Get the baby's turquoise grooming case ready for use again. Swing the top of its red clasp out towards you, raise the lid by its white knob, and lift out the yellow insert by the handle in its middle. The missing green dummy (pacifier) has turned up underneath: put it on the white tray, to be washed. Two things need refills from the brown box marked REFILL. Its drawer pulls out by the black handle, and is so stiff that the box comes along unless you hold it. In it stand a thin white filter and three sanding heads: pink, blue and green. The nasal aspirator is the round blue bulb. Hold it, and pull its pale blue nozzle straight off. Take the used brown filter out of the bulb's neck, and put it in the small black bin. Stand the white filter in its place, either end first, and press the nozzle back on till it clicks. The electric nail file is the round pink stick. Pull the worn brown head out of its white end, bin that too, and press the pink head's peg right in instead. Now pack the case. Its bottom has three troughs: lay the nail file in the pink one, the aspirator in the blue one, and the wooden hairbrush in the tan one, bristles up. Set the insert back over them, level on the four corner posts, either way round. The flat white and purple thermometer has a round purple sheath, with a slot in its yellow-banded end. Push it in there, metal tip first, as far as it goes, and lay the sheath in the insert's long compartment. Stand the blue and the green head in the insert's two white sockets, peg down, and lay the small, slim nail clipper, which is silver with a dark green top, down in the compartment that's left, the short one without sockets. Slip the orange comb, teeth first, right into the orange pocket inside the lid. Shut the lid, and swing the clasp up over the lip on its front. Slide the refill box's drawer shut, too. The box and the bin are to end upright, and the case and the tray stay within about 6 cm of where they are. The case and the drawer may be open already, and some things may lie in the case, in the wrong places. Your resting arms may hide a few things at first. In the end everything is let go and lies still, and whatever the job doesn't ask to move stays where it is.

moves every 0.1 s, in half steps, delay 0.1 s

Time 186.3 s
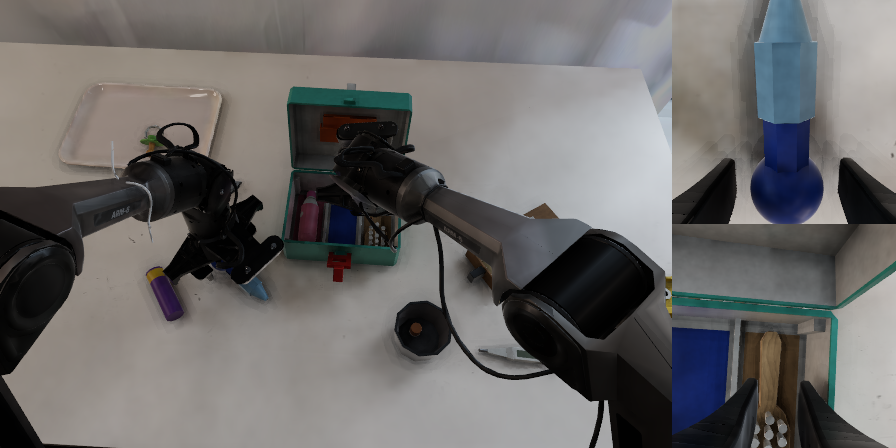C560 R517658351517592536599485493023 L457669330494600505434500425057

R496474498
R496480498
R496484498
R494486499
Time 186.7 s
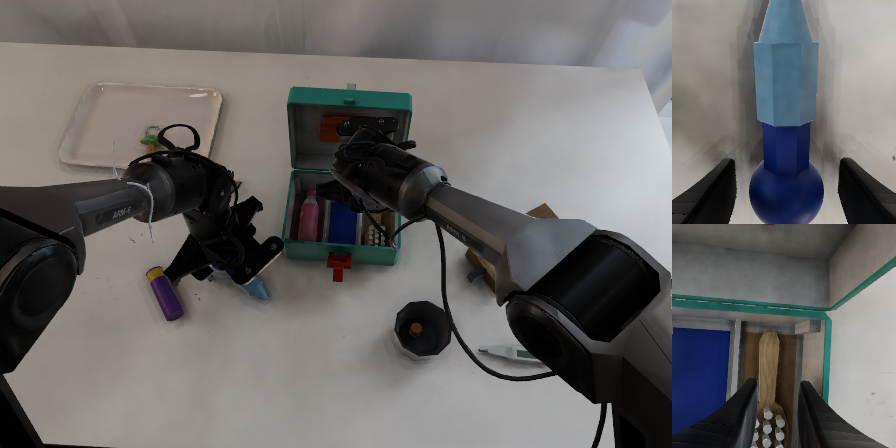C560 R517656350517592536599485493023 L457669330494600505434500425057

R494486499
R497488500
R497492500
R500498500
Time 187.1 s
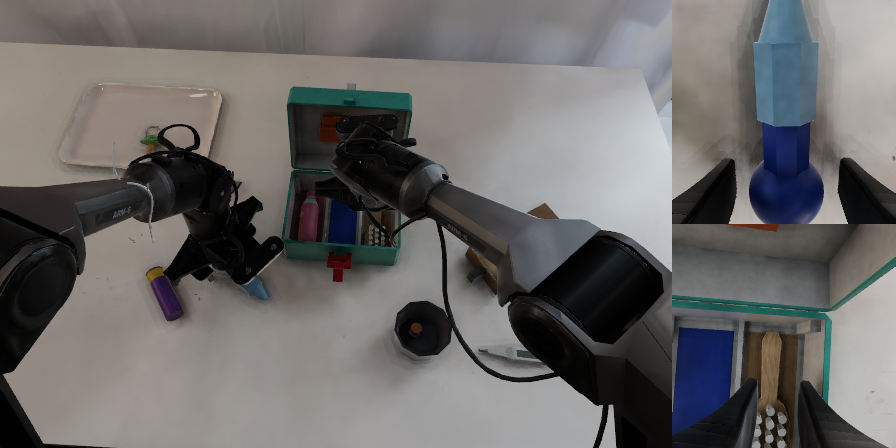C560 R517654350516592536599485493023 L457669330494600505434500425057

hold
hold
hold
L500500500503500500460
L500500500503500500460
